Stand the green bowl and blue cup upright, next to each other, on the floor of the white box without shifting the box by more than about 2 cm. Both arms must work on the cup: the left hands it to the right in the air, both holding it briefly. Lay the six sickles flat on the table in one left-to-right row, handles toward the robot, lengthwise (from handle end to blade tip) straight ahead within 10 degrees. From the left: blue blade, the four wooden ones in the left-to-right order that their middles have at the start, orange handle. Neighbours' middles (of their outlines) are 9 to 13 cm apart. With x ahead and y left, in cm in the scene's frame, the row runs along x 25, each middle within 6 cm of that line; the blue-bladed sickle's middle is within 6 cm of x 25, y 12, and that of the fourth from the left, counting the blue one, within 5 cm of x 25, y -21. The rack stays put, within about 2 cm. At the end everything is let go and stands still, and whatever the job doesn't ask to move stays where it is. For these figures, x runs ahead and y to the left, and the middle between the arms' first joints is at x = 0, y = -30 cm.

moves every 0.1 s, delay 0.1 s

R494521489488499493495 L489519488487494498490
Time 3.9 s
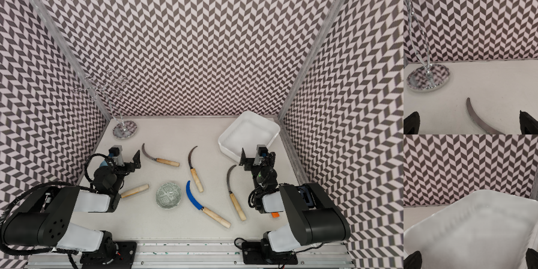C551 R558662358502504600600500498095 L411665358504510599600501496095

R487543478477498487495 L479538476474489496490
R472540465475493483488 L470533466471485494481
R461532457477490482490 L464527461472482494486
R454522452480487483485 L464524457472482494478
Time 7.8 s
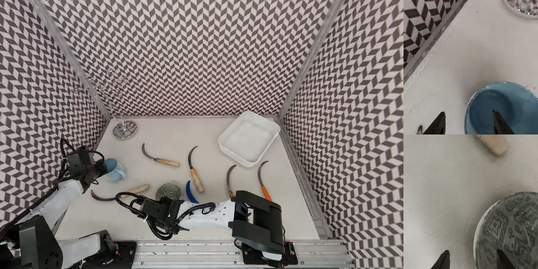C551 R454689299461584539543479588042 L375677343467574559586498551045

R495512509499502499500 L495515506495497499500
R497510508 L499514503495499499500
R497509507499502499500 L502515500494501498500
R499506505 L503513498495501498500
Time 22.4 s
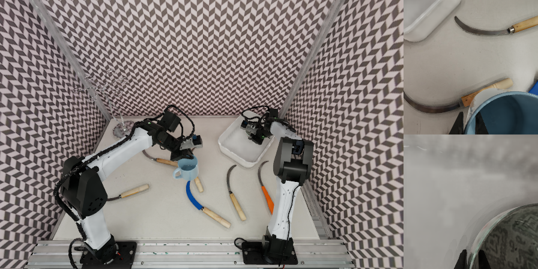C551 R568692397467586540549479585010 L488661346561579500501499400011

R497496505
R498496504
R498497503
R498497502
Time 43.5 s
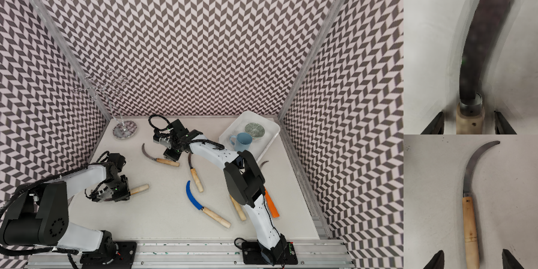C551 R456674359442578523532496595052 L408701317499600499457501590048

L503496507502503499500
L503496507502503499500
L503497506502503499500
L503498504
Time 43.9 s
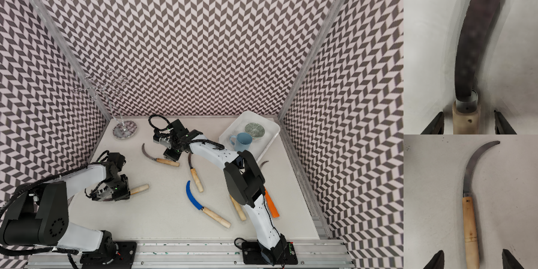C551 R456674359442578523532496595052 L408701318499600500459499591048

L503499502
L502499501
L502499501
hold
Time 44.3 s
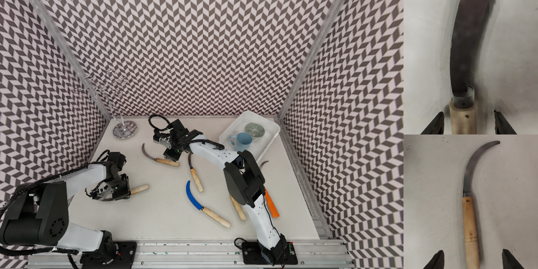C551 R456674359442578523532496595052 L408700319500600500460499592048

hold
hold
hold
hold
L500500501500499500460
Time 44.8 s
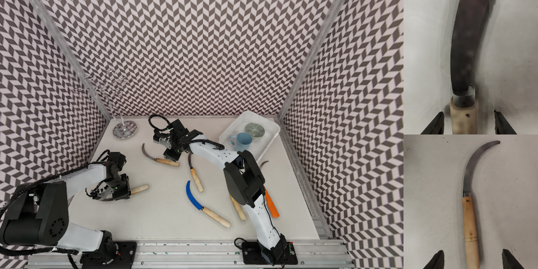C551 R456675359442578523532497595052 L409700319500600500460500592048

L500500501500499500460
L500500501500499500472
L499500501500500501479
L499500501500500501479
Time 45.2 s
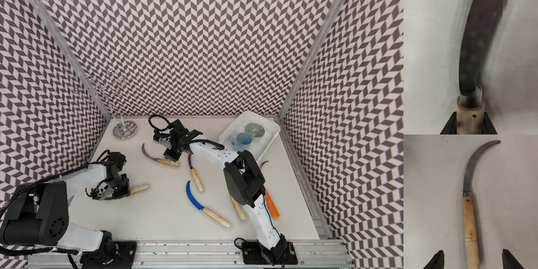C551 R456675359442578522532497595052 L409700319500600500460500592023

L499500501500499501479
R495510501499500499500 L498488499506507502490
R489521502498500498500 L496477497511515503490
R480537505496499496500 L494468494515525506490
R471551507495498495500 L493467489515532509490
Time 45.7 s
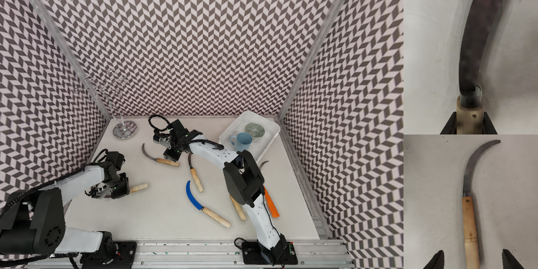C551 R454677360442579522532497595052 L409694320499599512469489594023

R471554504495498495500 L493478485507537512490
R476551501495498495500 L493488484501541514490
R484538500496499496500 L494495485498543515490
R487528503498500498500 L493495486499543515490
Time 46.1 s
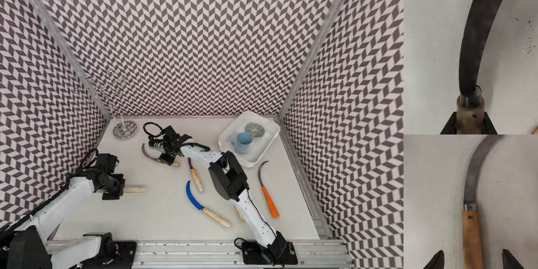C551 R446693362445582517529500596052 L407687317495598520506480598023

R492522501 L494493489501544514490
R494520500498500498500 L495492492502544514490
R492517500 L496493494503545514490
R490515502500500500500 L496495495503545514490
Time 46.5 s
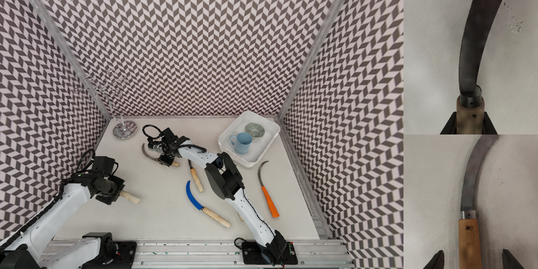C551 R444696363445582516528500596052 L407684314494597525546481587023

R493513499 L496498497505545514490
R495512498 L497501499506545514490
R495511498 L498505501507546513490
R496511498 L499506504509546513490
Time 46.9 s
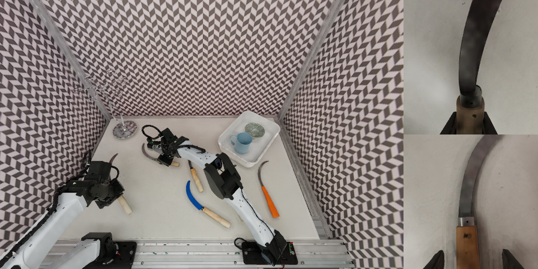C551 R443697364444581517528499596052 L406684310494595529580487559023

R496511498 L499513504504537509490
R496511498 L498518504500527506490
R497510498 L498526505490517502490
R498505500 L499532505483510499490
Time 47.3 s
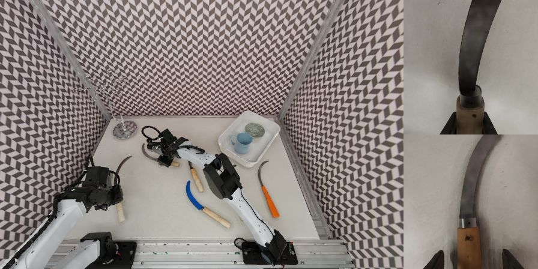C551 R443700363445582515528500596052 L405689309496596527594494534023

R499500501 L500529506483506498490
R499497503 L500519510488504498490
R500497502 L499508514496503499490
R500498502 L499506513498502499490
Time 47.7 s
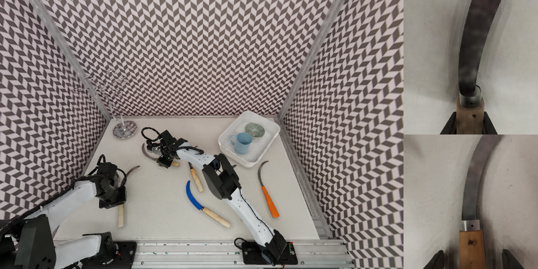C551 R442700363445582516528500596052 L405698308499600504595500531023

L499506507498500499490
L499506503497498499490
L499503503
R501502499 L499501504
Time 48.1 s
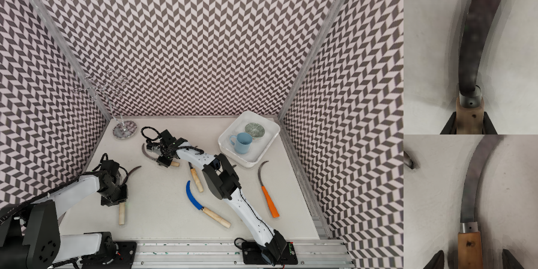C551 R442699363445582517528500596052 L405700308499600499595501531023

R501501499 L499500503
R501501499 L499500503
L499500503
L499500503
R501501499 L499500503
R501501499 L500500503
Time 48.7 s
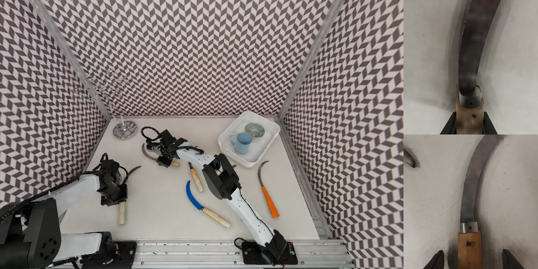C551 R442699363445582517528500596052 L405700309499600500595501532023

L500500503
hold
hold
hold
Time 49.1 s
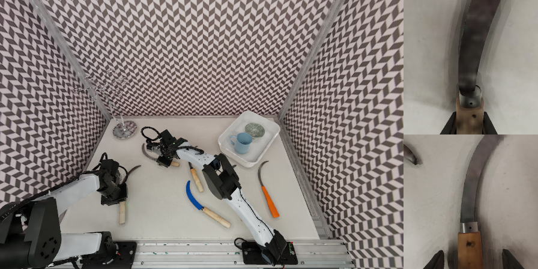C551 R442699363445582517528500596052 L405700309500600500595500532023

hold
hold
R501501500500500499460 L500500499500500500525
R501501500500500499460 L500500499500500500525
R501501500500500500466 L500500499500500500521
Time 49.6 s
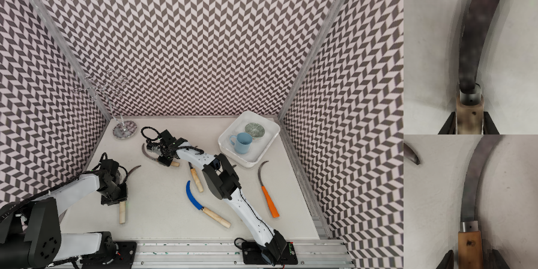C551 R442700363445582516528500596021 L405700309500600500595500532046

R500500500500500500480
R500500500500500500480
R500500500500500500480
R497481513504510505490 L501493498505501500500
R493461526509520510490 L501485497511501501500
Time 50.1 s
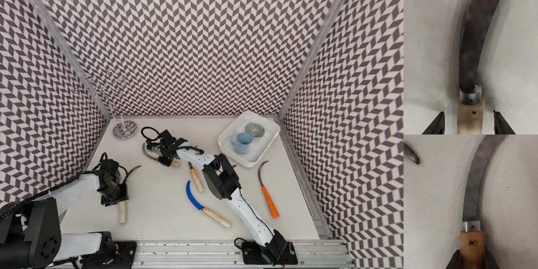C551 R442700363445582517530500595021 L405700310500600501595500532047

R495453515510529510490 L505478478510509499500
R495446500510534511490 L509478457504516498500
R494449471507537509490 L496468456495514497500
R490451454505539510490 L482459463488510498500
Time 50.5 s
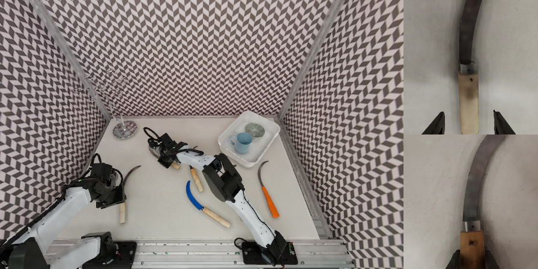C551 R445699360455583533556497583021 L405690304501599516597495525047

R491457444505541509490 L467450481484502498500
R496463443504543508490 L462445494483500499500
R502466445504544506490 L466459502487499499500
R507469446504544505490 L471472506491498501500
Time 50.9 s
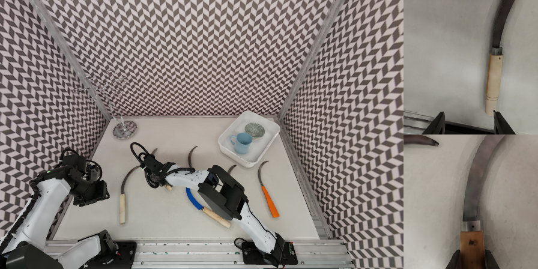C551 R442697334469584545579497561021 L391672306501600506595497533047

R499467450505539507490 L485488499494500501500
R490464454505534510490 L494496495495502500500
R480470469507525511490 L500500492496503500500
R478487481506518508490 L500501494496503500500
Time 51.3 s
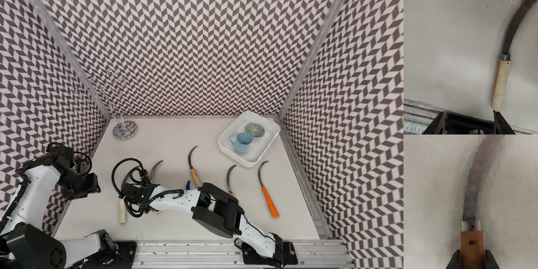C551 R437690314478582552593501536021 L388669307501600503594498534047

R491510494504512501490 L500501496497503501500
R501523502503508496490 L499501497498503501500
R506516507503506496490 L499500498
R501505509505505498490
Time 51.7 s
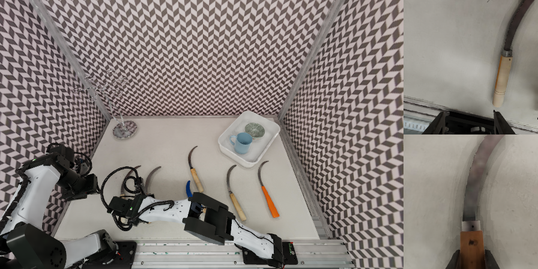C551 R435699310485583553596498530021 L388669306500600502594499533047

R493496508504502502490
R490498506502499502490
R493498506
R493498505
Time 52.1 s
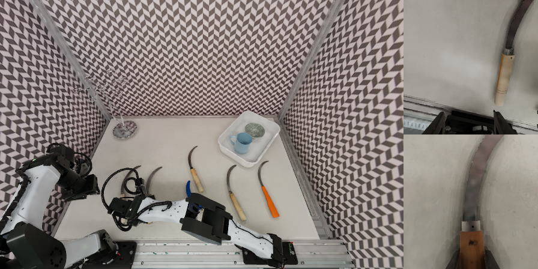C551 R434700311485583554596499529021 L387669305500600501595500532047

R495497504
R495497504
R495498504
R495497504
R496497504
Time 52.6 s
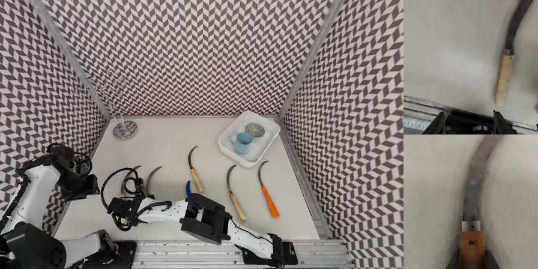C551 R433700311484582555596499529021 L387669305500600501595500532047

R497498503
R498498502
R498498502
R499498502
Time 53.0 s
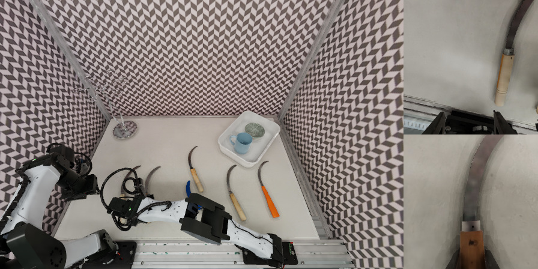C551 R433700311484582555595499530021 L387669305500600501595500532047

R500498502
R500498501
R500498501
R500498500
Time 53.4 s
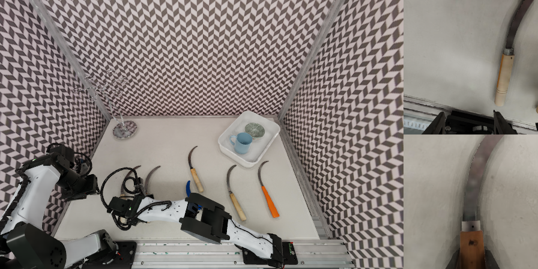C551 R432699312483582555595500530021 L387669305500600501595500532047

hold
R500498500
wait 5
R501499500500501500526
R501499501500501500526
R501499501500501500522
R503502499
R504503498
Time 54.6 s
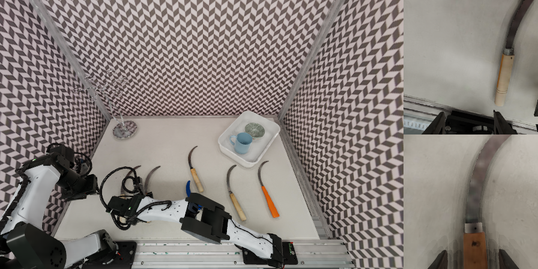C551 R432698312483581556596500530046 L387669305500600501595500532047

R503503499
R499488498500499504500
R493472497501498509500
R503461496500497512500 L516501500500488498500
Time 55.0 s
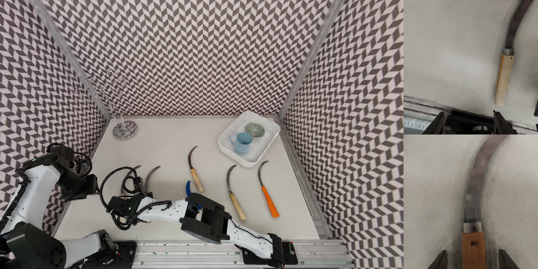C551 R433699312483582555596500529046 L387669305500600501595500532047

R510447498499496514500 L531502499500477495500
R534451498497495511500 L553503500501475494500
R551464500495495506500 L568505498502476492500
R567480501494495501500 L580506499503477491505
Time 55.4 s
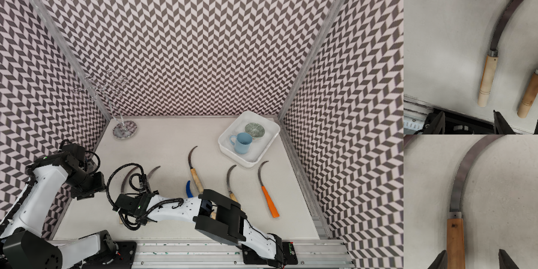C551 R445687311478581554595506530046 L401669307503600503590496543047

R570489501493495499500 L582506503504476490505
R570491498493494499500 L582506503503475490505
R569489497493494500500 L581506501502473490500
R570488496493493500500 L579508498499473490500
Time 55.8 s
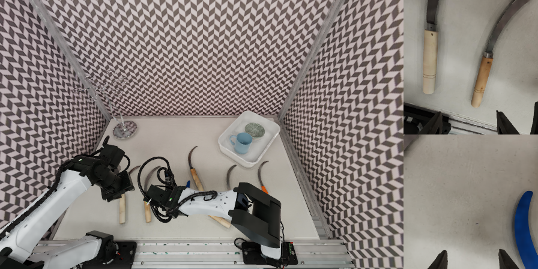C551 R473686313483586549596502529046 L429669308511599508585487551053

R572490495493493499500 L578509497498473491500
R574493492492492497505 L577507499498473492505
R576496489490490495505 L579503501500474492505
R577499486489489495500 L577502503501476493500
